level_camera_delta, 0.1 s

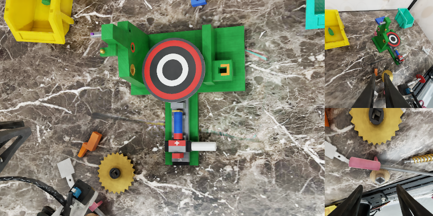R -376 637 -181, 1 100 0, 89 0 -46, 71. L -406 491 8, 52 71 48, 83 -27 -49, 19. Camera 692, -31 95 8, 95 32 0

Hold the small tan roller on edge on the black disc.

R499497500500500501501 L500500500500500500499
